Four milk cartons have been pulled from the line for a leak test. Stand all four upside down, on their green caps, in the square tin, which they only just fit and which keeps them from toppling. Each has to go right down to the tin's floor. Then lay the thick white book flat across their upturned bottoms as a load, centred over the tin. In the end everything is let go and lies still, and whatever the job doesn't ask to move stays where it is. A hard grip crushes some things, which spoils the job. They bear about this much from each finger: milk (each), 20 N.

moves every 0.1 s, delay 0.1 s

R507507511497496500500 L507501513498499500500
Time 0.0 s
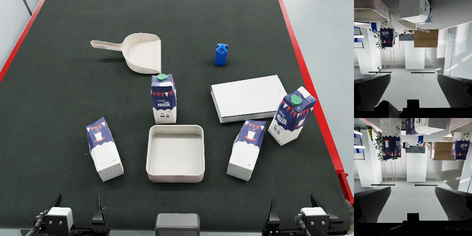C553 R560662313498505600400501498085 L437662315505503600400499505086

R513514523494492499500 L514503526495498500500
R509509522497489499500 L512496525498497500500
R507503522501488498500 L511488526501496499500
R510505525501489498500 L514490530500496498500
R513507527501489497500 L516494532499496498500
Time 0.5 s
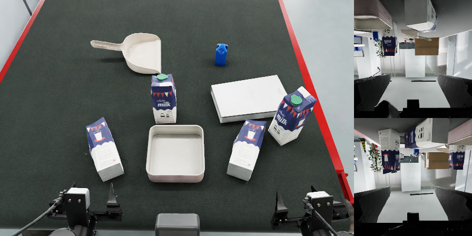C553 R567672323486518597401497487085 L445666327503515599400498504086

R513507528502490496500 L516493532499496498500
R514510528502492497500 L517494533499496499500
R514512526502493497500 L517497532498497499500
R514514526502494498500 L517499531498497499500
R514516526502494498500 L518499532
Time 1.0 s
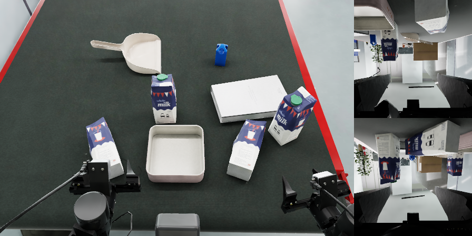C553 R574679337475519595403499475085 L453666343499520598400498499086

R514516525501494499500 L518500531499498499500
R514517525501494499500 L518500531
R514519525501494499500 L519500532499499499500
R514520524500495499500 L518501531
R514520524500495500500 L518502531
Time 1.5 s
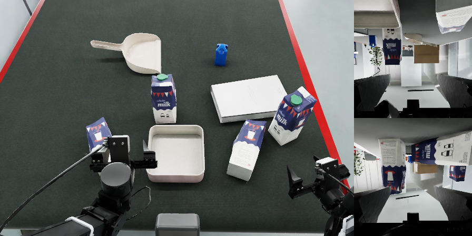C553 R582687350468517593406500467085 L462667358498522597400498498086

R514522525500495500500 L519504531499499499500
R513523523499495501500 L519504530
R513523523499495501500 L518504531
R514524524499495501500 L518505532
R514524523498495501500 L518506530
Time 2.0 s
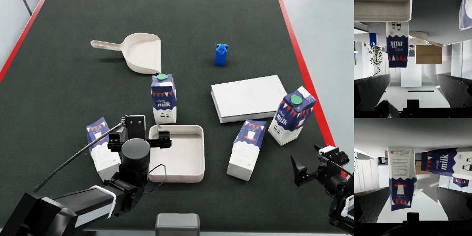C553 R590695363461516591408501460085 L471668374497522597400499497086

R513523521498495501500 L519506530
R511523519498496501500 L519506529499499500500
R509522516498496501500 L517506526
R506517511498497501500 L512506518
R502511503498498501500 L509506514
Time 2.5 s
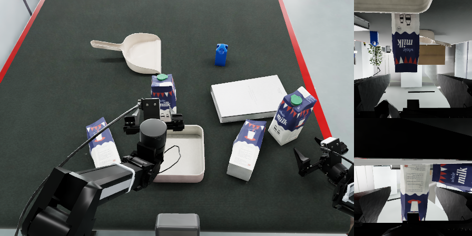C553 R596702373456516588410501456085 L478669386497523597400500497086

R499508499 L509506514
R498507498 L509506513
R499507498 L508506510
R499507498 L506505508
R499507498 L506506507
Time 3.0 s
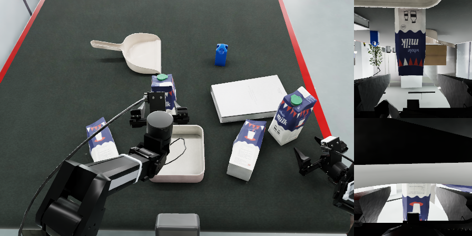C553 R596703374455517588411500455085 L482669392497523597400499497086

R499506498 L506506507
R499503499 L506506507
L506505507
L504506504
L502506502
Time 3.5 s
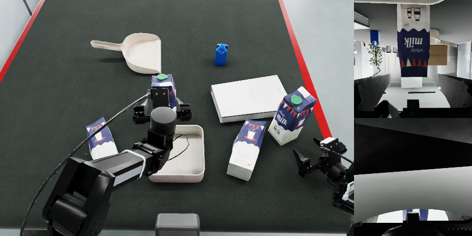C553 R596704373455517588411499454085 L484669394497523597400499497086

L502506501
L502505501
L502505501
L502505501
L501504500
hold
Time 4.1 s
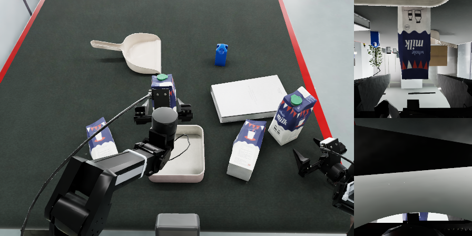C553 R596705373455517588411499454085 L484670394497523597400499497086

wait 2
R495503507 L499503509499499500500
R490505513 L498505517
R488504519 L496508521
R489502522 L495508522
R491502522 L497507522
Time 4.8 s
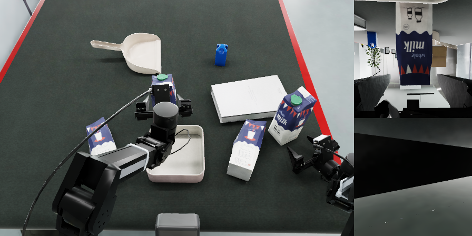C553 R592707378454518587412499453085 L484672401495524597400499495086

R494503520 L498506520
R495503515 L499505514
R496502512 L499504511
R497501511 L499503510
R497501510 L498504509
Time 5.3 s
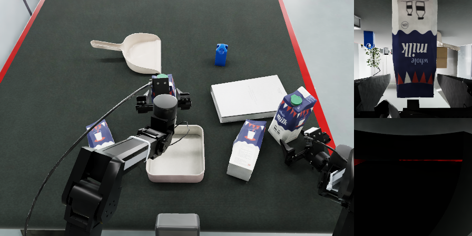C553 R588708386454517587412500453085 L483674409495524597400500495086

R497502509 L498504508
R499501506 L499503506
R499501506 L499503506
R498501508 L499503507
R497501509 L498504508
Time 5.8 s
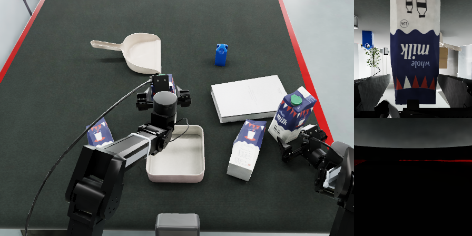C553 R587709388454517587411500454085 L483675412495524597400500495086

R498500506 L498503505
R501500503 L499502502
R502500502
R502499502
R502499502
R502499502
hold
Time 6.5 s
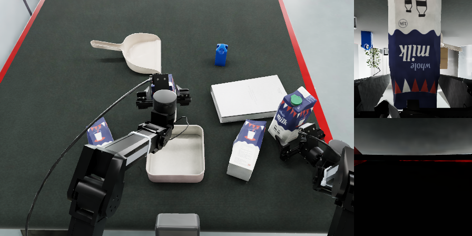C553 R586709390455518587411499454085 L483675413495524597400500495086

hold
hold
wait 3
R500500500500499500494 L499500500500500500494
R500500500500500500494 L500500500500500500494
R499500499500500500488 L500500500500500500488
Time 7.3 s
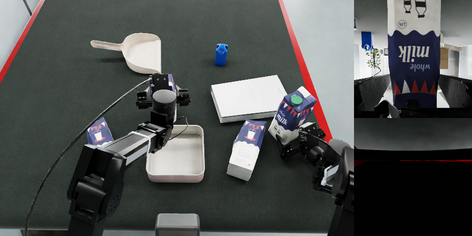C553 R586709390455518587411499454080 L483676414496525597400500496081

R500501499500500500488 L500500500500500500488
R500500500500500500488 L500500500500500500488
R500500500500500500488 L500500500500500499488
R500500500500500500488 L500500500500500499488
R500500500500500500488 L500499500500500500488
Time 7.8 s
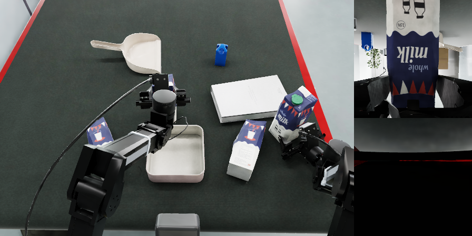C553 R586709390455518587411499454067 L483676414496525597400500496068

R500500500500500500494 L500499500500500500494
R500500500500500500494 L500500500500500500494
R500500500500500500494 L500500500500500500494
R500500500500500500504 L500500500500500500504
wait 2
R499485500 L498489499
R499471501 L496478499
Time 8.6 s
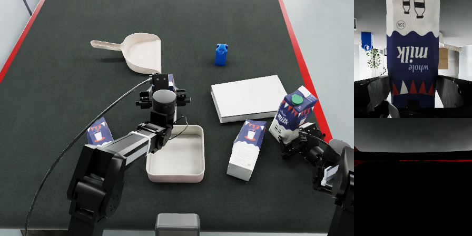C553 R586708389455518587411498454067 L483676413496525597400499496068

R496459505500503504500 L485477500501501500500
R492456508500505507500 L475479502502503499500
R490462507499506509500 L472487502501504500500
R490463508500506511500 L470491502501505500500
R490461509500507512500 L471492501502506500500
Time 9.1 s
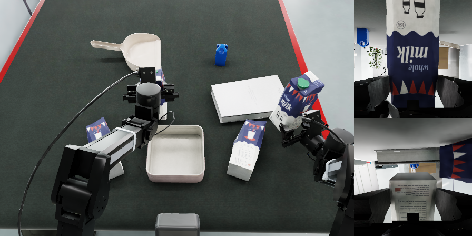C553 R583693392459516590409490460067 L473670414499526596400500499068

R491461510500507511500 L473491501502506500500
R488460509501507511500 L471492501502506500500
R485462507501508512500 L469492501502506500500
R486465506501507512500 L472493501502506500500
R482465503502507512500 L473495501502505500500
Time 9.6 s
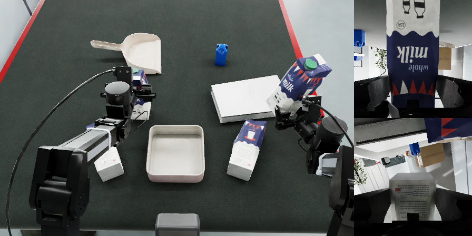C553 R577678396467510594408473470067 L457669415507527596400501507068

R479465501503507512500 L475496501503506500500
R479466500504507511500 L475497501503506501500
R476468498504506511500 L482500501502504501500
R473469496505506511500 L490505501502503500500
R474470495505506511500 L495509500501503500500
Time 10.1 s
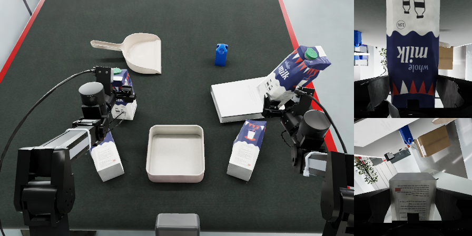C553 R566666396475504597412457479067 L445670415513525596401500513068

R472471494506506511500 L496510500
R473471493506506511500 L498507500
R475474493505505510500 L501505501
R485479495504504506500 L501502500
R489482496504503505500 L501501500
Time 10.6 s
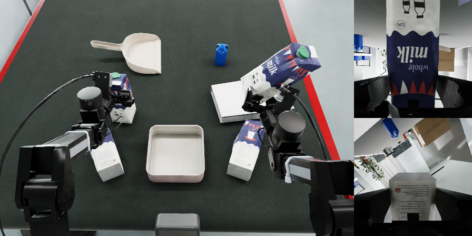C553 R551656393483495598419444483067 L444675415515526595401501515068

R489483496504503505500
R487482495505502505500 L501500500
R489483496504502504500 L500500500
R491485497504502503500
R494486497503502503500 L500500500
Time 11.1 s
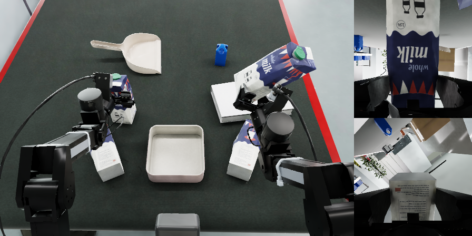C553 R546653392486492599422440484067 L444676415515526595401501515068

R494487497503502503500
R494487497503501502500
R494487497503501502500 L500501500
R495487497503501502500
R497489498503501501500
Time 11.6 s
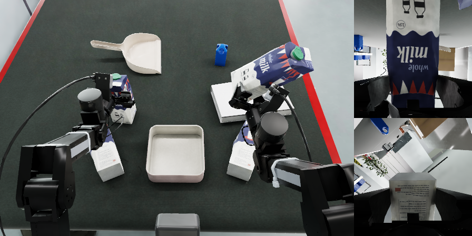C553 R543651391489491599424437485067 L444676415515525596401501515068

R499491498
R500491499
R500492499
R500492499
R500492499
R500493499
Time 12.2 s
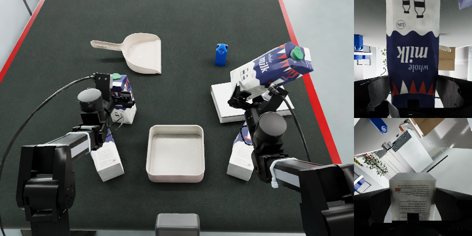C553 R543650391489490599424437485067 L444676415515525596401500516068

R500495499
R499497499
hold
hold
hold
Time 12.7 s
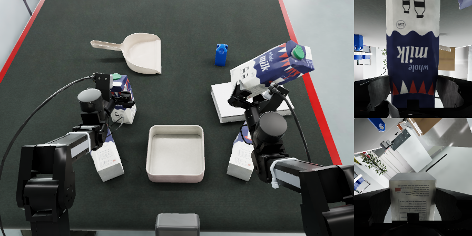C553 R543649391489488599424437484067 L444676415515525596401500516068

hold
R500500500498497521500 L500500500500500500519
R500500500495494543500 L500500500500500500519
R500500500494492556500 L500501500500500500512
R501501500494491559500
R500501500494491559500 L498497489
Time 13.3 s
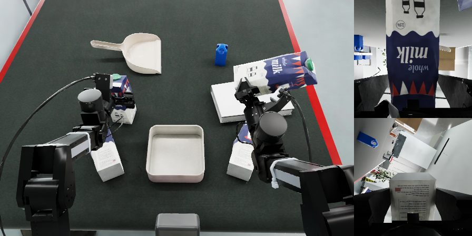C553 R543648391489488599465408485067 L444676415515525596401500516085

R500502501493491560500 L497494478
R501503501493491555500 L496488470500499500500
R500504501494492550500 L496483467500498500500
R500504501495494540500 L496486471
R500504501495494539500 L496492470497494501500
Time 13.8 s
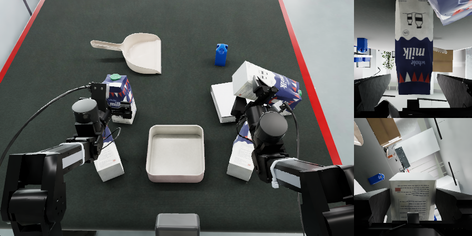C553 R543647391489487599552415494067 L442674401514528595401501514085

R500504501495493541500 L495497466493491501500
R499505501495494539500 L497497467492491501500
R485506497497496529500 L498499469491490500500
R471508493499499521500 L498502468490489499500
R466508492500500515500 L499503469490490499500
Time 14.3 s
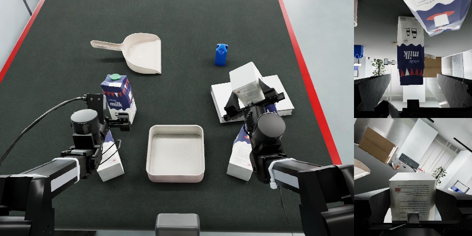C553 R539648389491486599587450500067 L441674385500541591400499500085

R467508492500501514500 L498504468490490499500
R470508492500502515500 L499506465490489498500
R470508492500501514500 L499506465491489498500
R471509492500501514500 L500508465491489498500
R472509492500501514500 L500509464491489498500
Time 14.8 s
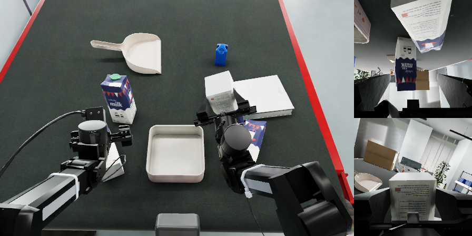C553 R521650385494483598595468500067 L441677369487555583401499485085

R473510493500501515500 L501510462491490497500
R473511493500500515500 L501514464490489497500
R475511493499500514500 L502517470490489497500
R479511494499501513500 L502517475491490497500
R487508497499501509500 L500509483495493498500
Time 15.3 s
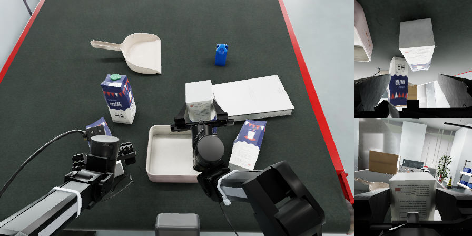C553 R508653381499482598599488499067 L442685354478569569404499471085

R492508498499500507500 L500507489496494498500
R494507499499500505500 L501508492496495498500
R493507499499500504500 L502509493496495498500
R494506499500500504500 L502506495498496498500
R494506499500499504500 L501503497499496499500
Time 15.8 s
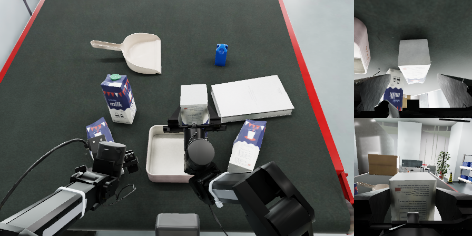C553 R506655380501482598600495498067 L443690349476574563406499465085

R495506500499499503500 L501503497499497499500
R495505500499500503500 L501504496498497500500
R496506500 L501503497498497499500
R496508500499500502500 L501502497499497499500
R497507500
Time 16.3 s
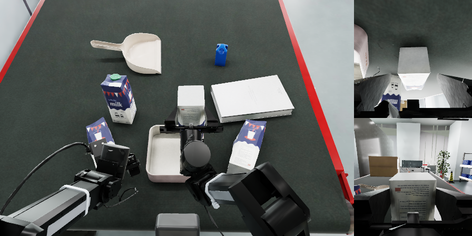C553 R504655379502482598600498497067 L443694347475577558408499462085

R498505501 L500497500
R498504501 L499497501
R499505501 L499497500
R499505501 L499497500
R499505501 L500497501
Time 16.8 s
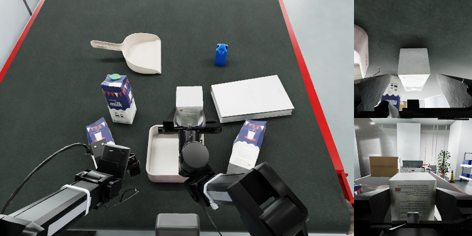C553 R503656379502482598600499498067 L443694347475577558408500461085

R499504501 L499497501
R499502501 L500498500
hold
hold
hold
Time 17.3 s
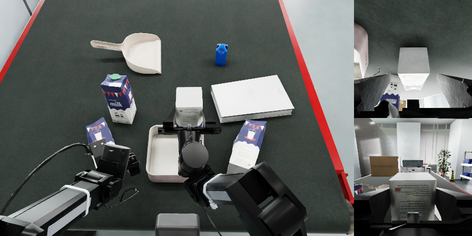C553 R503657379502483598600500498067 L443694347475577559408500460085

hold
R500503500 L499501502
R500505500 L498503505
R501506501 L497505506
R501503500 L498504505
R501503500 L499504505
R501504500 L499505506
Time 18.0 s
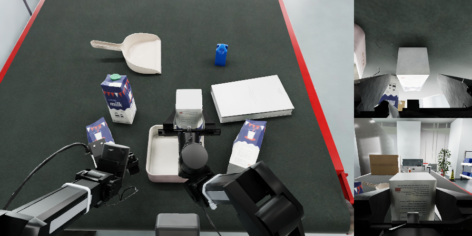C553 R503659379502483599600500498067 L442695349474577558409500459085

R500506500 L499506507
R501504500 L500504505
R501504500 L500504505
R501504500 L499505506
R501506500 L498506507
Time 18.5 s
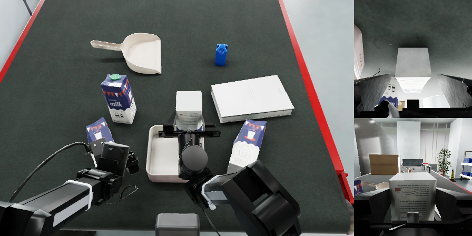C553 R503662380502483599600499498067 L441698351474577558409500459085

R501504500 L499504505
R501504500 L500504505
R501504500 L500505506
R501506500 L499507506
R501504500 L499505505
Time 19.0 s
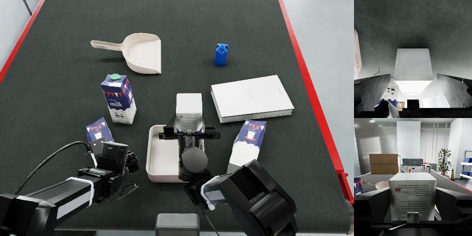C553 R503664380502483599600499498067 L441700353474577558409500459085

R501504500 L499504505
R502504501 L499505506
R502506501 L499507506
R501503500 L500505504
R501502500 L500504505
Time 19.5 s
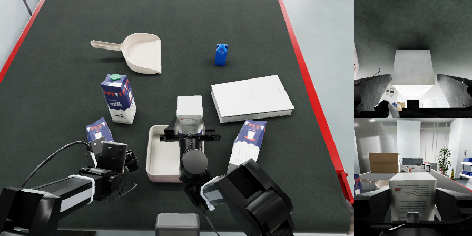C553 R503667380502483599600499498067 L440702354474577558409500459085

R501504501 L499505506
R501506501 L499507506
R501503501 L499505504
R501502500 L499505504
R502504500 L499506506
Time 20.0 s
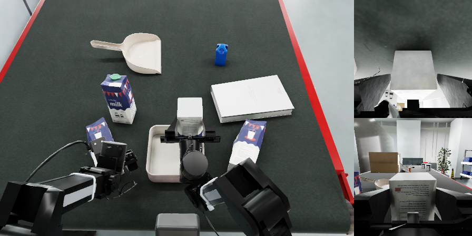C553 R503669380502483599600499498067 L439704356474577558409500459085

R502506501 L499507506
R501504501 L499505505
R501506501 L500502503
R502509501 L501501502
R502510501
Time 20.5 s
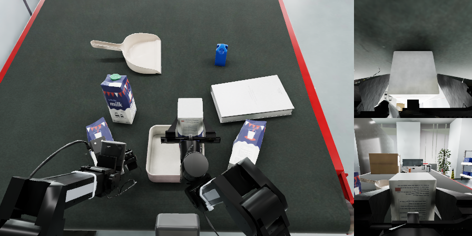C553 R504670380502481598600501498067 L439706357474577558409500459085

R500500500500500500500 L500500500500500500500
hold
hold
hold
R500502500500500500519 L500500500500500500494
R500502500500500500519 L500500500500500500494
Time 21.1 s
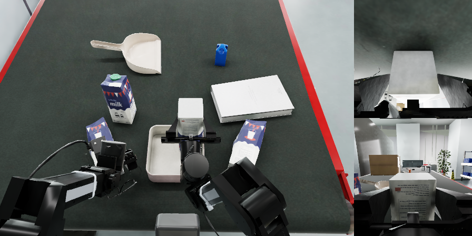C553 R504670380502481598600501498073 L439706357474577558409500459083

R500501500500500500511 L500500500500500500488
L500500500500500500488
L500500500500500500488
L500500500500500500488
L500500500500500500488
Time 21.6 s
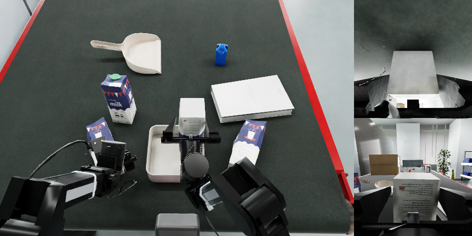C553 R504670380502481598600501498084 L439706357474577558409500459069

L500500500500500500494
L500500500500500500494
L500500500500500500494
L500500500500500500504
R500490498
R501482497
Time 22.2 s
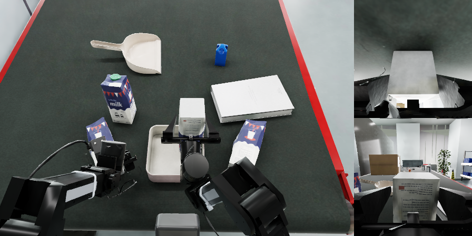C553 R504670380502481598600501498084 L439706357474577558409500459069

R501469495 L501485499
R500462494 L501469499500501501500
R502458489499501499500 L508454497500507503500
R503456484497501498500 L513449492499512506500
R510475482493501497500 L515456490498514508500
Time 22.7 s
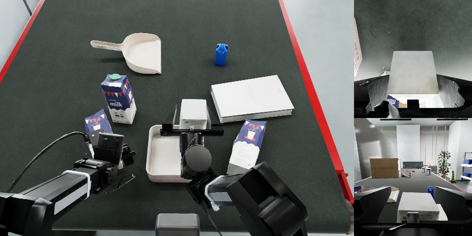C553 R504652376502481598600501498084 L441690356476576561406497466069

R515497482489502496500 L513463491498513508500
R518512483487502495500 L512468491498512508500
R516510485488502495500 L511465494499512508500
R514507487488502495500 L511463498499512508500
R514508488488502495500 L511464499499511508500
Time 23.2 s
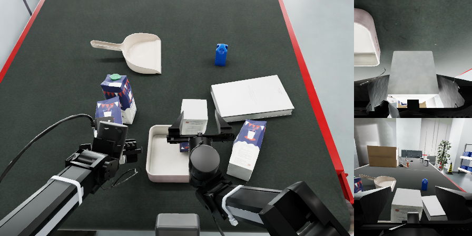C553 R510653368502499600600494497084 L448672354480574564402486486069

R510507492488503495500 L512465500499511508500
R507505496488503495500 L511465501499512508500
R505502497489503495500 L511464502500512508500
R504499497492499477500 L507478501496522519500
R503499498495496458500 L503492500493532531500
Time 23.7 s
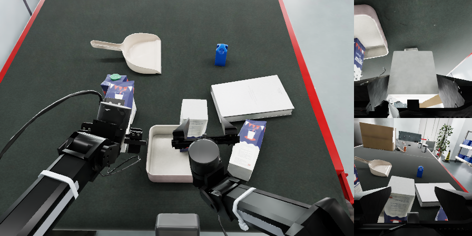C553 R513655366506515599598479498084 L453656355484572567405471508069

R502497499496493447500 L499500499491538537500
R502496500497493444500 L500500500491540538500
R502496500497493443500 L500500501490541538500
R502495500497493443500 L501499501491541538500
R503496500497493443500 L501499501491541538500
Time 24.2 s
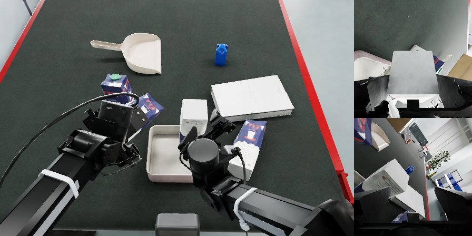C553 R513656366506516598549414511084 L453656355483573566459433562069

R503496500497493443500 L501499501491541538500
R503496500497493443500 L502498501491541537500
R503495500497493443500 L502498501491541537500
R503495500497493443500 L503499501491541537500
R503495500497493443500 L502499500491541537500
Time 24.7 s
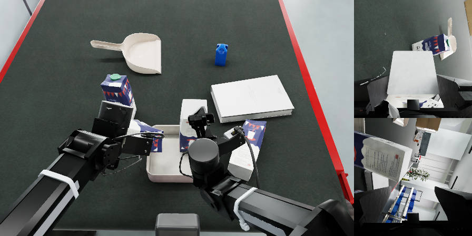C553 R513656366506516598464409517084 L453656355483572567544445571069

R503495500497493443500 L502499500490541537500
R503495500497493443500 L502499500490541538500
R509504495493495461500 L513497510495532526500
R515513490490499479500 L523494521500522514500
R518520487488502489500 L529491527502516506500
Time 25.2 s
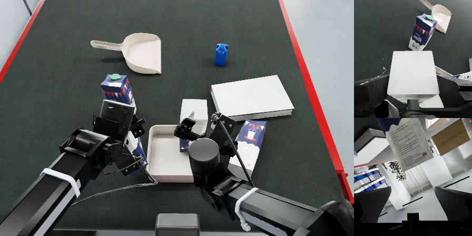C553 R515658364508521598413453517084 L456655358484571568591484538069

R512514492492501494500 L520493517502510502500
R513514491491502495500 L520496517502510502500
R516516489490502496500 L524497522502512503500
R518521487487502495500 L530497527503514504500
R519524486486501495500 L531501526503515504500
